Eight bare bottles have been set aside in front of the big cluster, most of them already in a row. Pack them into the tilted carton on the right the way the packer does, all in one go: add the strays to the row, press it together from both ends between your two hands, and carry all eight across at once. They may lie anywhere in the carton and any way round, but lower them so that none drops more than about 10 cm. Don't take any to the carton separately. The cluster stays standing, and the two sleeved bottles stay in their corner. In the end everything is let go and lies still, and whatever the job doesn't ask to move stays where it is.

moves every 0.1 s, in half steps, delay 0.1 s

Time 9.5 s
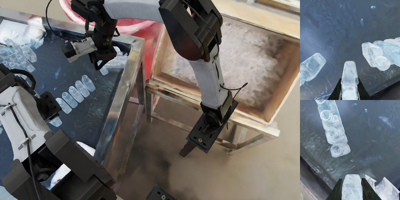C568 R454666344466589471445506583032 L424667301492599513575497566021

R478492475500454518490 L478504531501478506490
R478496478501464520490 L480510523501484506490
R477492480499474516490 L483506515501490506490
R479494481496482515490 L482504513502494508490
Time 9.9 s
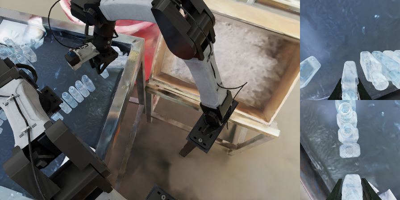C568 R454669342470589466430504571032 L423670304492599511568497574021

R479500486496488513490 L485504510501498506490
R480502488496492513490 L489508505
R487504484496492509490 L492512502
R491506482494494505490 L494512501
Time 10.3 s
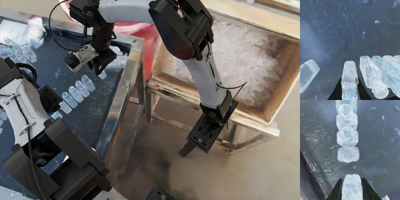C568 R452670342469589466427501569032 L422671305491599512566497575021

R492506484494494505490 L494512501
R490512485495494507490 L495512503
R491512482494494505490 L495508503
R491512482494494505490 L494506501
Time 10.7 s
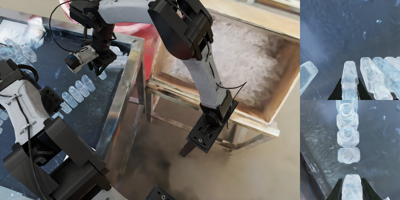C568 R452671341469589466427501569032 L422673306491599512566497575021

R492512484494494505490 L492502502
R492512484494494505490 L492502502
R492512484494494505490 L492500502
R492512484494494505490 L492500502
R492512484494494505490 L492500502
R492512484494494505490 L493498504
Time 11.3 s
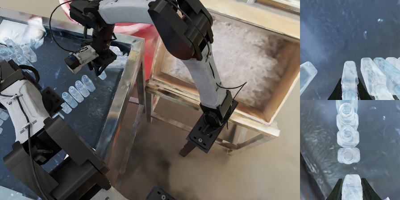C568 R452671341469588465427501568032 L422674305490599511566498575021

R492512484494494505490 L495496503
R492512484494494505490 L495494503
R492512484494494505490 L496494504
R492512484494494505490 L497494504
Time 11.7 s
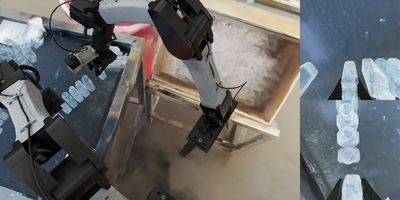C568 R452671341469588465427501568032 L422674305490599510566499575021

R492512484494494505490 L497494504
R492512484494494505490 L497494504
R492504484494494505490 L497494504
R492496484494494505490 L497494504
R491476482494494505490 L497494504
R490456480494494505490 L499496503
R483448475495496507490
R472440476497498513490
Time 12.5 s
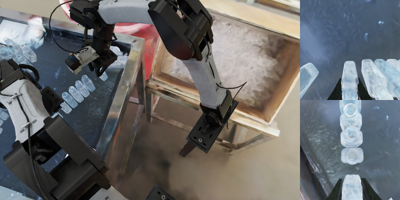C568 R453670340471589464427504568032 L421674306489599511566499575021

R468454480498500514490
R471464483498502514490
R476466488498502514490
R479474490497502513490
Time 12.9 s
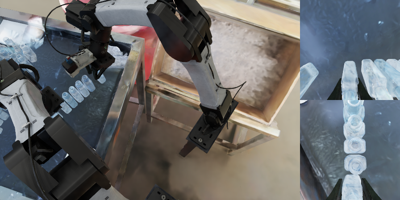C568 R452670337471589463426504567032 L421674306489599511566499575022

R487480488496502511490
R490486489496500509490
R492488488496500509490
R492490488496500509490
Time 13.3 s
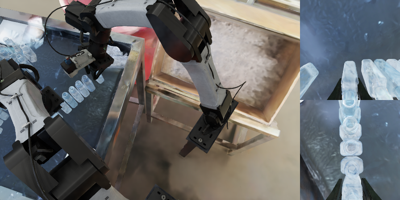C568 R450671337469588465427502569032 L421674306489599511566499575022

R492494488496498509490
R492494488495498507490
R492494488495498507490
R492494488495498507490
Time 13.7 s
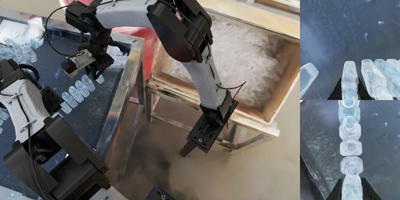C568 R450671337468588465428502569032 L421674306489599511566499575022

R492494488495498507490
R492494488495498507490
R492494488495498507490
R494494487495496507490
R494494487496496506490
R492494488495496507490
R492494488495496507490
R495494489496496506490
R497496490
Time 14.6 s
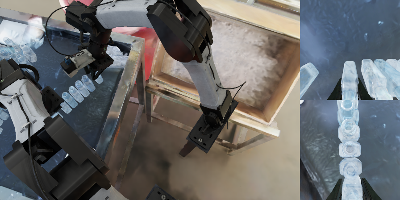C568 R449671337467587464428501569032 L421674306489599511566499575022

R499496489
R497494490
R497494490
R497494490
R497496490
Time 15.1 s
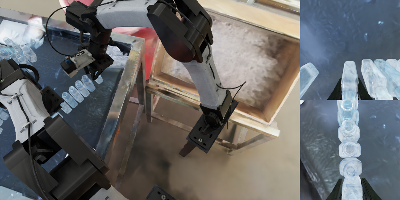C568 R449671337467587464428501569032 L421674306489599511566499575022

R500496491
R501496493
R501496493
R500496496
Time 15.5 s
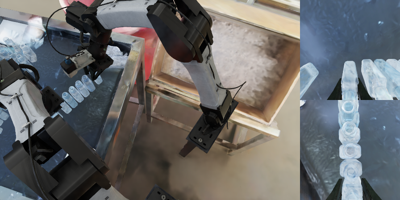C568 R449670337466587463427500569032 L421674306489599511566499575022

R501496497
R502496499
R501496502
R502496504
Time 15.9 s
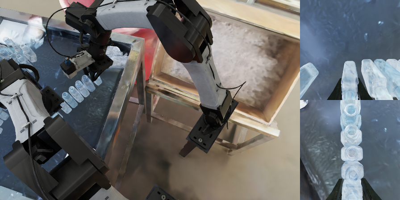C568 R449670336466586463427501568032 L421674306489599511566499575022

R502496504
R502496504
R502496504
R500496504
R500496504
R500498504 L500504500
R500500504 L500506500
R499500503500502500527 L500506500500500500514
R502500504500502500527 L500506500500500500511
R502500504500502500522 L500506500500500500509
L500506500
R498496505 L501506497
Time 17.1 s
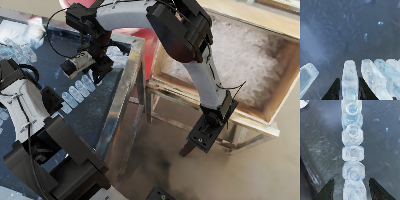C568 R449671335466586462426501568057 L421674306489599511566499575032

R497496504 L503508496
R498490505 L503504496
R501482506 L504502496
R503462510 L504494494
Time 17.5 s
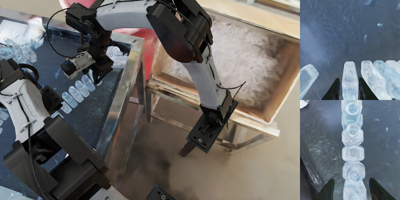C568 R449671335467586462426501568057 L421673306488599512566499575032

R503444514 L505488493
R496420522504502507500 L505476493
R490402530506502513500 L504464496
R493406535505508511500 L500448500
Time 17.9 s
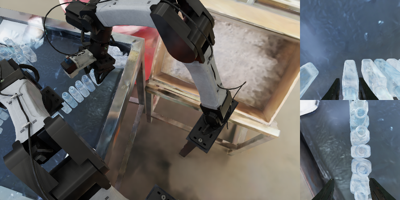C568 R452666334471587460427507568057 L422673305490599510566499575032

R496416536503514510500 L496436504504500504500
R498436537498526505500 L495428503505500506500
R503450537495536503500 L496424500505498506500
R505458536490544498500 L492426497505496506500
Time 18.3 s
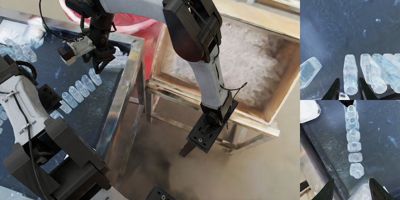C568 R454656338467587462432506573057 L422668305491599509566499575032

R510464533487548496500 L488430495505492506500
R513472529484552495500 L484438486505488506500
R514478529483554493500 L483444479505484506500
R514482529482554491500 L478450473505478506500
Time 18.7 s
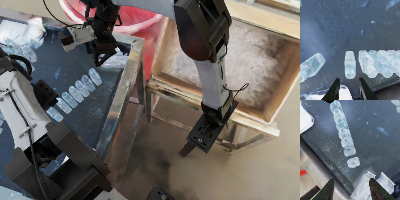C568 R456651343461586466450512586057 L422662305491599509566499575032

R515482530482554491500 L470452466505472506500
R515484530482556491500 L463458458503468505500
R515484530483556493500 L461462454503466505500
R516484532483556493500 L461464453504464507500
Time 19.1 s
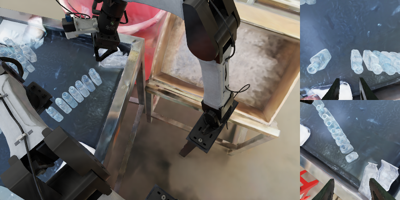C568 R459649346457585469474521594057 L419659301490599509558498582032

R517484534482556491500 L462466452501464506500
R517484534482556491500 L465468453501464506500
R517486534484556490500 L467470456501466506500
R519486533486556489500 L469476460501470506500
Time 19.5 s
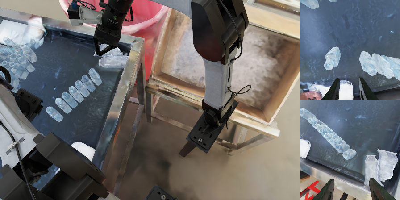C568 R461647349454584473497529596057 L415658296489599507546499589032

R520486535486556489500 L470480463501472506500
R515492530492542493500 L478480471501478506500
R513494531492538493500 L483484475501482506500
R513494529492536493500 L487486478500486504500
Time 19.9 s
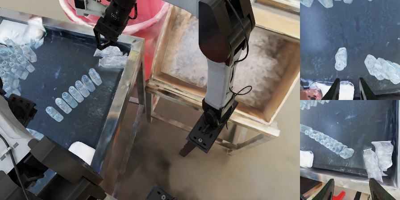C568 R464645352452585478523537590057 L412658292488599506536499593032

R513494529494536492500 L486488476500486504500
R515490530495536494500 L486492476500486504500
R514488529495536494500 L487496478500488504500
R513490527497530495500 L489498479500490504500
